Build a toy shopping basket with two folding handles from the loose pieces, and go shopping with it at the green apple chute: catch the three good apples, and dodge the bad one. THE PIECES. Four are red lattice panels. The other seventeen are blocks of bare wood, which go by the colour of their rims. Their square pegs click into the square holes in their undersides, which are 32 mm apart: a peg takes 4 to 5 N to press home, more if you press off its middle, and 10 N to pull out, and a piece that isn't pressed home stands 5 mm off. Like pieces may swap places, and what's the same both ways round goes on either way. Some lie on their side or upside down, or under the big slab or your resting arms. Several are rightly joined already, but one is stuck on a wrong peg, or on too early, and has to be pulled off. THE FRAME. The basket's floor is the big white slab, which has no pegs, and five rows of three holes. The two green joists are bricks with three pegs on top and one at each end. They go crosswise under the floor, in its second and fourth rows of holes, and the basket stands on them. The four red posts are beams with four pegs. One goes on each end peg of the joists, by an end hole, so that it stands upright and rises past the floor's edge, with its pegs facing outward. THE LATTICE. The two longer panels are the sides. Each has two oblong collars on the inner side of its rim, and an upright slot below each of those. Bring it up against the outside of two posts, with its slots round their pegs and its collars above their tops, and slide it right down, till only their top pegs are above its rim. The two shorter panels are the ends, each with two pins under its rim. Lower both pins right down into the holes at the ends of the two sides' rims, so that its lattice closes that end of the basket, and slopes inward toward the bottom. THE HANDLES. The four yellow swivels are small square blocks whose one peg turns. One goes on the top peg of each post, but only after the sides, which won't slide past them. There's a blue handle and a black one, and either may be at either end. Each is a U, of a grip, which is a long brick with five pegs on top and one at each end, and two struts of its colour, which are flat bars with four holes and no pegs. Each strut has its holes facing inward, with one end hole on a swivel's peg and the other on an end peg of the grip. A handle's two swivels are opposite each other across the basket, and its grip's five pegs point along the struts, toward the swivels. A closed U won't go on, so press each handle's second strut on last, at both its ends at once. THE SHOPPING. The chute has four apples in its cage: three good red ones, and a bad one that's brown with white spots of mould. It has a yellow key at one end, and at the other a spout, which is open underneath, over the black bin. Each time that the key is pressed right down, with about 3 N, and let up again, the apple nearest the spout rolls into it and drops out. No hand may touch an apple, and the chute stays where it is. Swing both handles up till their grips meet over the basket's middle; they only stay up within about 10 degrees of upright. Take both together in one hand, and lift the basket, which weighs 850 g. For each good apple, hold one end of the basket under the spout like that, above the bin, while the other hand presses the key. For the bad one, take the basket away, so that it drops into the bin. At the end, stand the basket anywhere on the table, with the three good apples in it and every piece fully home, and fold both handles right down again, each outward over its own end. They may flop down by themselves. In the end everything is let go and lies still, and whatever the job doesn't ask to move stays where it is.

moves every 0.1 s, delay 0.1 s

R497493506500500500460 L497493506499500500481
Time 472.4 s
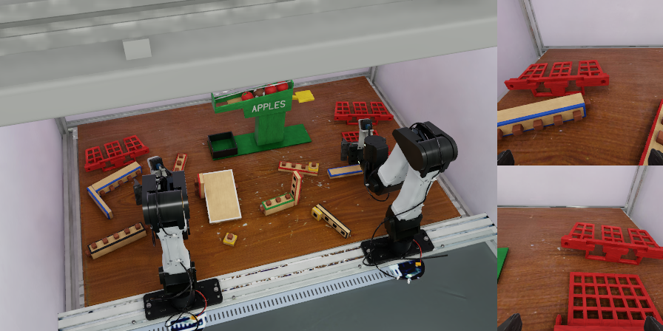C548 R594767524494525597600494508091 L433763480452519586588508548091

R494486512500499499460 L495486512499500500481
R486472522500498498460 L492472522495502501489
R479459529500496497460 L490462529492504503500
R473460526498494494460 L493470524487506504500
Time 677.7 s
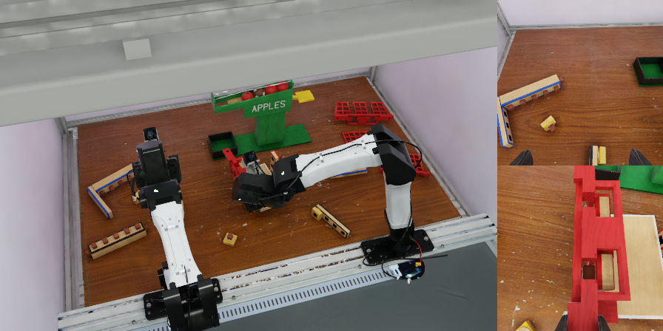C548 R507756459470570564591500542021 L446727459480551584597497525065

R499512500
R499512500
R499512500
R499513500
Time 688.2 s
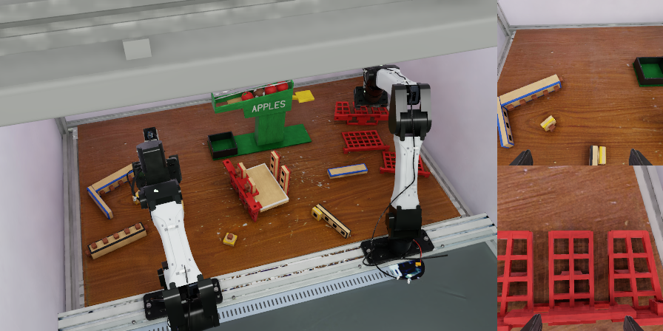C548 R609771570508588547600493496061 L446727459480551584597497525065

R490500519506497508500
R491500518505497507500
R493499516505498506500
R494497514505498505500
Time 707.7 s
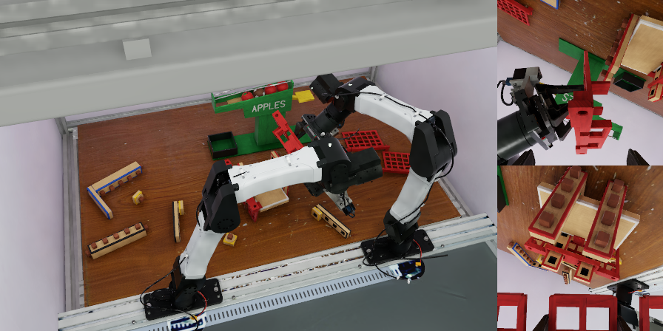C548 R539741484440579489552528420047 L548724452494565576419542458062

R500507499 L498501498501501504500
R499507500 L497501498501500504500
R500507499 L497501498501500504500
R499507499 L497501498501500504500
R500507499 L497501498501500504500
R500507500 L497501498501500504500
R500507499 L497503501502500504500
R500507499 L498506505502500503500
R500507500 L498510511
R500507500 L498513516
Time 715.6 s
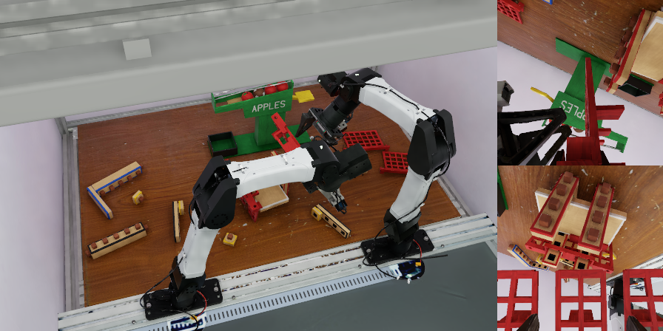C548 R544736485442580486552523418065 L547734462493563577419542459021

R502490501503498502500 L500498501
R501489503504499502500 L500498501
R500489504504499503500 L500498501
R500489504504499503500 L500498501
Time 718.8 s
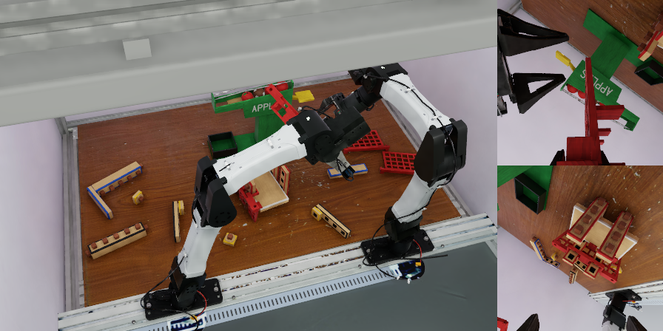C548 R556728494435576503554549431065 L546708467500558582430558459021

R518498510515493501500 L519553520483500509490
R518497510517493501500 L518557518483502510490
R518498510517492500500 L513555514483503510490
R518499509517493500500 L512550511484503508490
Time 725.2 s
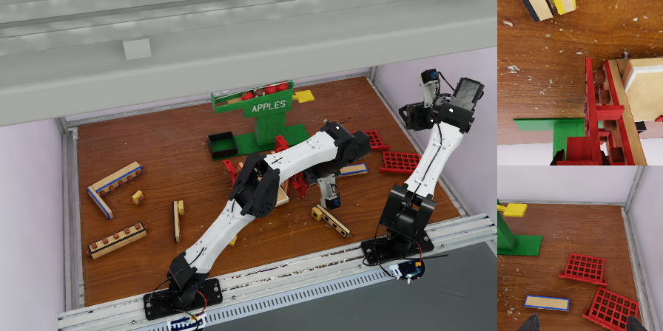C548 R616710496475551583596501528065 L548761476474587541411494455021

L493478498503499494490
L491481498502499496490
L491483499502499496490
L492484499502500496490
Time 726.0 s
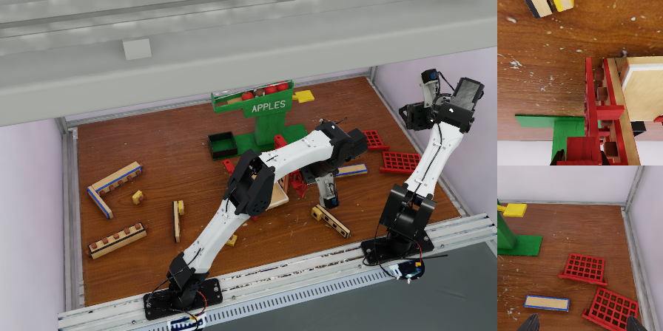C548 R616710496475551583596501528065 L547759475477588542411498455021

L492483499
L492483499
L492483499
L492483499
L492483499
L492483499
L492483499
L492483499
L492483499
L492483499
L492483499
L493485500
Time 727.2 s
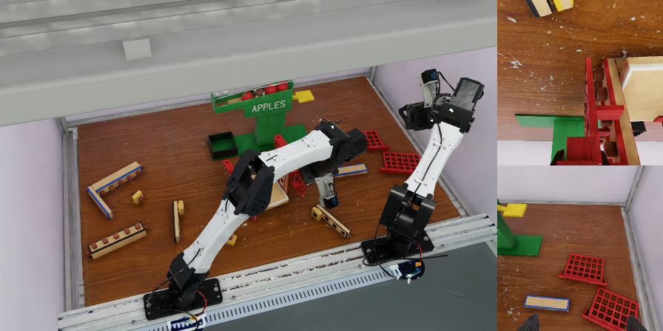C548 R616710496475551583596501528065 L546758475478588542411499455021

L494489500
L497497500
L500502499
L500503499
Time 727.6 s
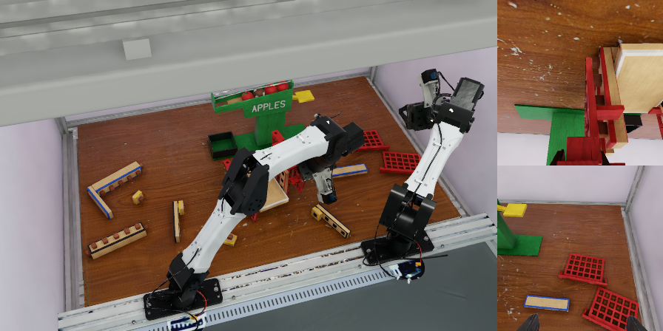C548 R616710496475551583596501528065 L545754475479588543411501454021

L501503500
L501503500
L501502500
L501502500
L499502499
L497503498
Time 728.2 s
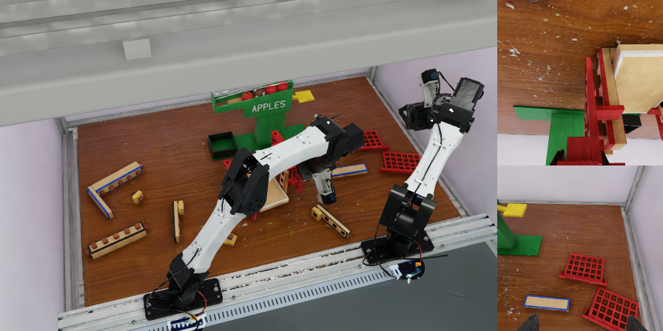C548 R616710496475551583596501528065 L544755475478588543411500454021

L495502498
L496501499
L498500500
L499501501
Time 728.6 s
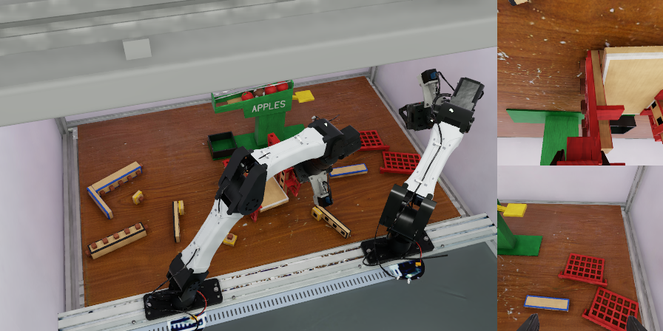C548 R616710496475551583596501528065 L542755473477588542411498454021

L498501500
L498501501
hold
hold
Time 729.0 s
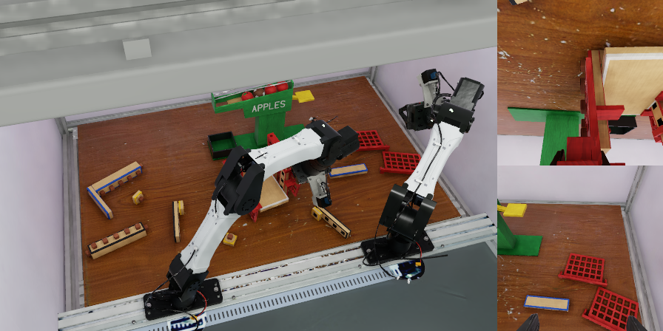C548 R616710496475551583596501528065 L541755473478588543411500455021

hold
L499504501
L499506501
L500508500
L500510500
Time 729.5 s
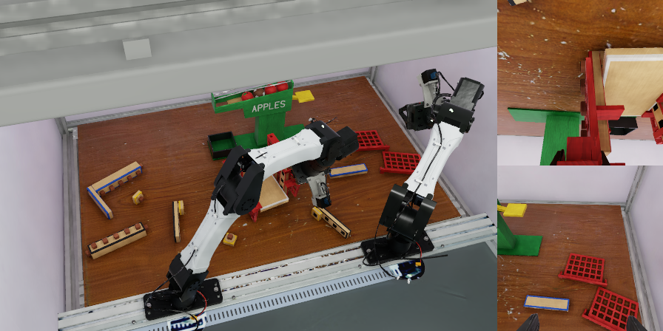C548 R616710496475551583596501528065 L541756473479588543411500455021

L500510500
L500510500
L500509500
L499509500
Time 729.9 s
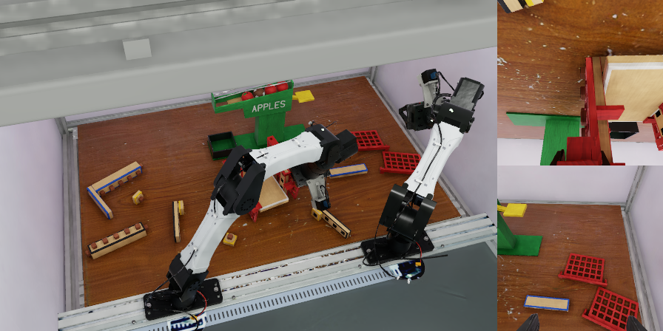C548 R616710496475551583596501528065 L541759473479588543411500455021

L499509500
L500509500
L500509500
L499510500501500500490
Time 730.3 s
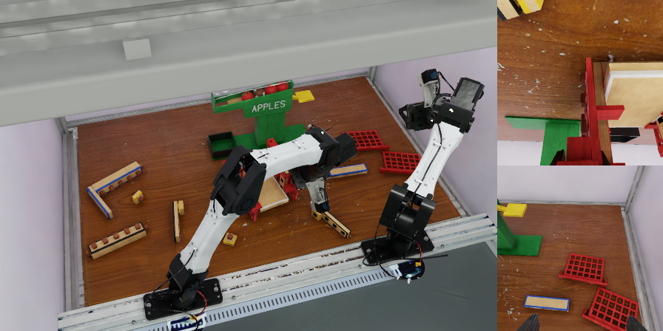C548 R616710496475551583596501528065 L541762473479588543411500455021

L499511500
L500510500
L500509500
L500510500
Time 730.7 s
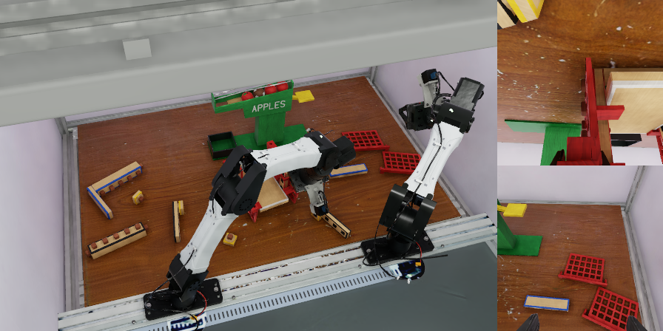C548 R616710496475551583596501528065 L541764473480588544410501456021

L499510500
L499511500
L499511500
L500508500
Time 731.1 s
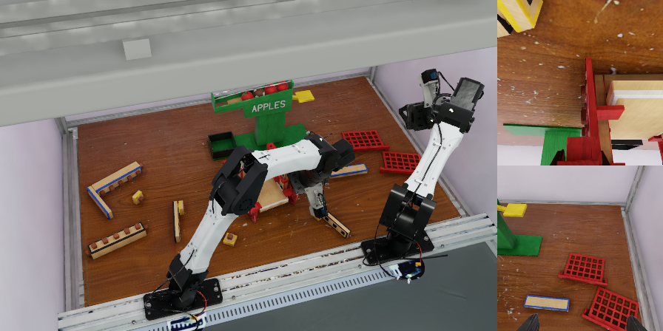C548 R616710496475551583596501528065 L541767473480588544410501456021

L500505500
L500503500
L500503500
L500503500
L500503500
L500503500
L500503500
L500503500
L500503500
L500503500
L500503500
L499503500
L499503500
L499503500
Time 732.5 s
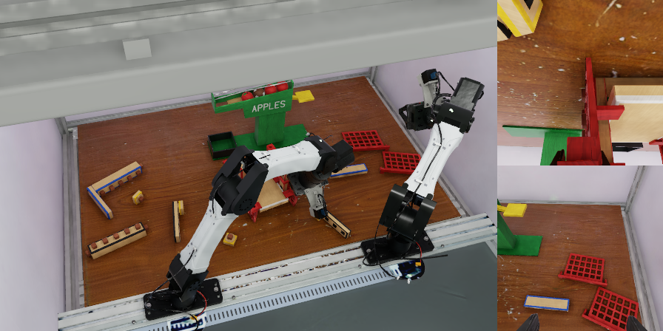C548 R616710496475551583596501528065 L541768473480587544411502455021

L499503500
L499503500
L499503500
L499503500
L499503499
L499502499
L500502499
L500502499
L500502499
L500502499
R501505503497499498480 L500502499499501501516
R502511506495498496480 L500502499499501501516
R503520510491495492489 L500502499499501501514
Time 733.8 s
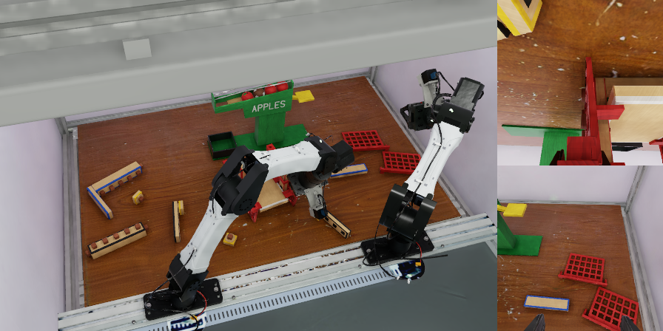C548 R616711497475551582596502528052 L540768473479587544411502455028

R504527513487493488500 L501502499
R504533514485492485500 L502503499
R504535512484491482500 L502503499
R503533509485489480500 L502503499
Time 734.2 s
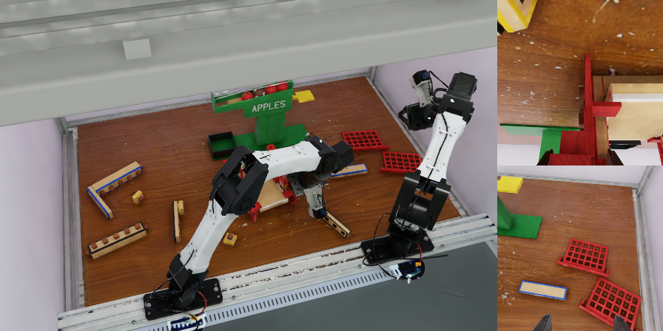C548 R616720502472563572593499536046 L540768473478587545411501455035

R503532507485488479500 L502503499
R502530506486487478500 L502503499
R502528505486487478500 L502502499
R502527504486486478500 L502502499
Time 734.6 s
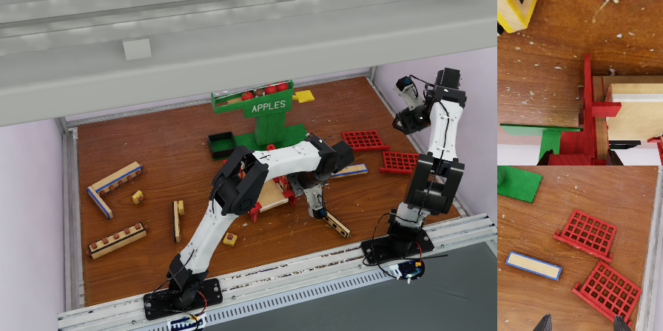C548 R615732506475579557587492549046 L540768473478587545411501455035

R503525503487486478500 L502502499
R502525502487485478500 L502502499
R502525500487484479500 L502502499
R502524500487483479500 L502502499
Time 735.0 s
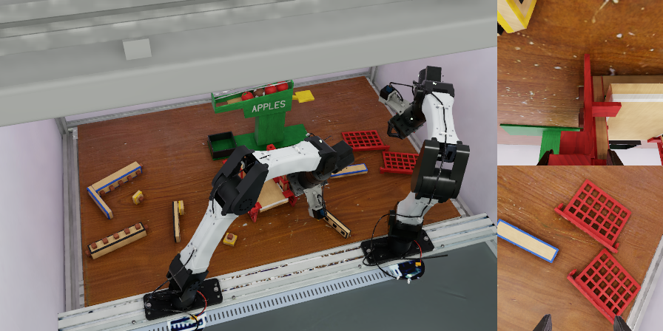C548 R613742508483589541576485563046 L540768473478587545411501455035

R502523500488483479500 L502502499
R502522499488482479500 L502502499
R502522498488482479500
R503522498488482479500
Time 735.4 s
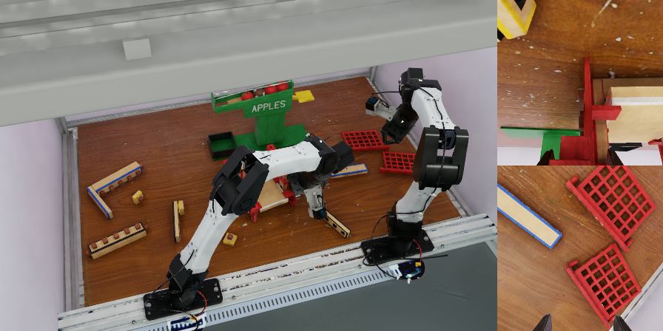C548 R612751509492596528561482577046 L540769473479587544410500456035

R503523497488481479500
R503523497488481480500
R504525496487480480500
R505526495488481481500
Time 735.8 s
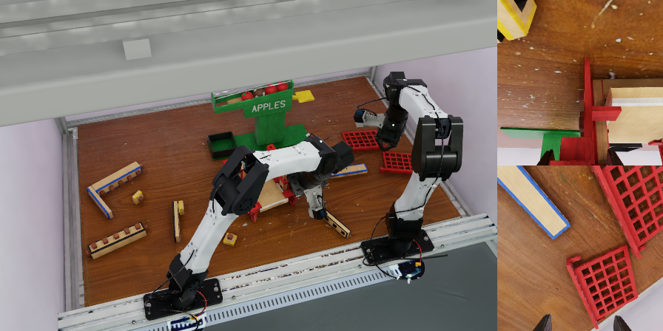C548 R610758510504598517542483589046 L540769473479587544410500456035

R505525494489483482500
R506520493490486485500
R506516494492488487500
R507513494493490489500
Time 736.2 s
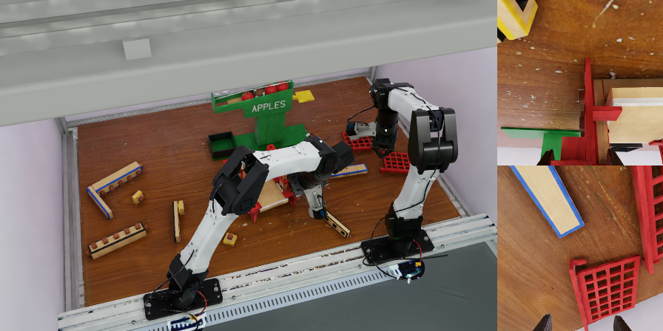C548 R610765510515598510527486595046 L540769473479587544410501456035

R506513493493491490500
R505511493493492491500
R504511493493493491500
R505511492493493492500
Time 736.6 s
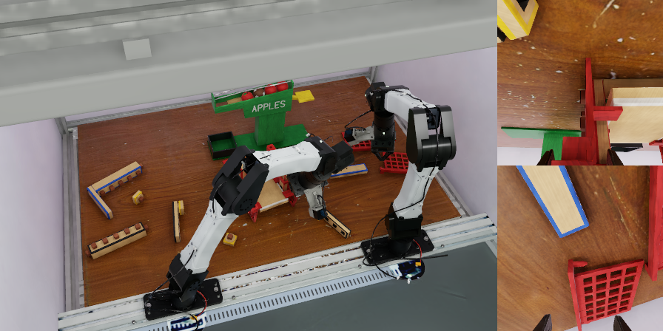C548 R610769510520598509520487597046 L540769473479587544410501456035

R505512491493493492500
R505509491494494493500
R504506492495495494500
R504504493495496495500
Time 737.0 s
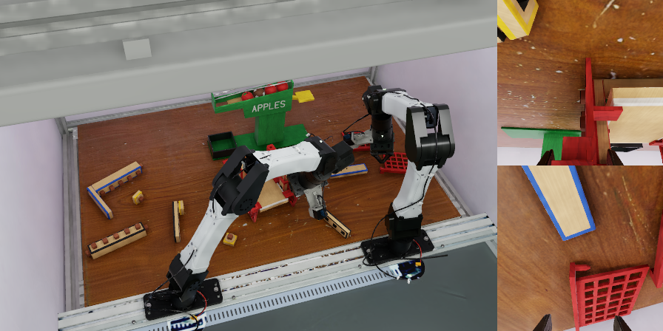C548 R610771510523597508515489598046 L540769473479587544410501456035

R504503492495497495500
R504503492495497495500
R504503491495498495500
R504503491494498495500
R503503491494498495500
R503503491494498495500
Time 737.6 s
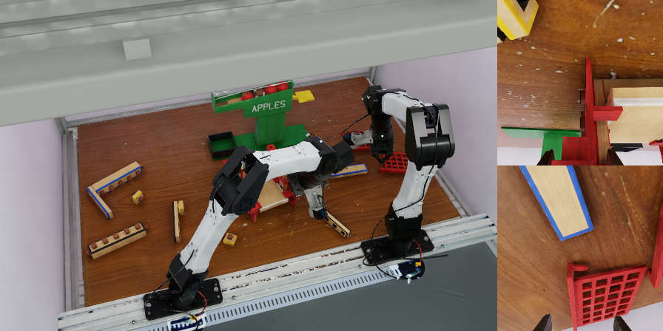C548 R611771510523597508515488598046 L540769473479587544410501456035

R503502491495498496500
R504501491495498496500
R504501491495498496500
R504501491495498496500
R504501491495498496500
R504501491495498496500
R503501492495498496500
R502502493496498497500
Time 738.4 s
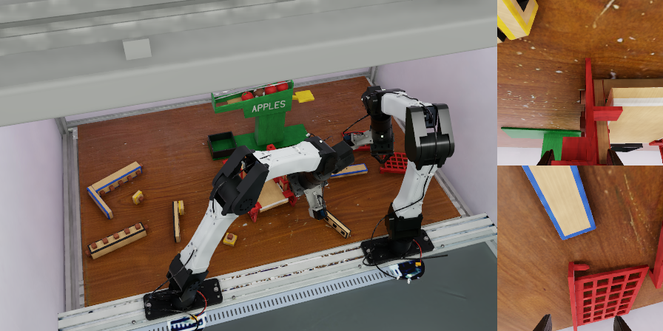C548 R611772510524597507514489598046 L540769473479587544410501456035

R501501495497499498500
R501501497
R501501497
R500501497
R500501497
R500501497
R500501497
R500501497
R500501498
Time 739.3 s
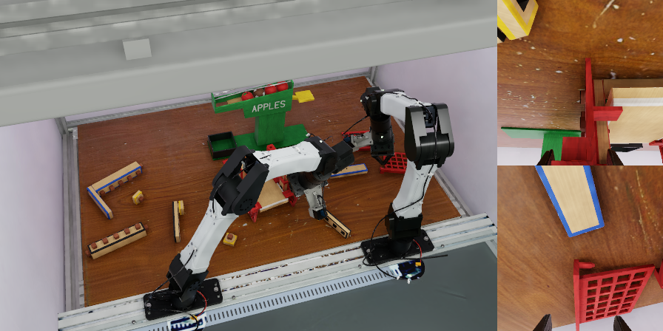C548 R611772509526596506513491599046 L540769473479587544410501456035

hold
hold
hold
hold
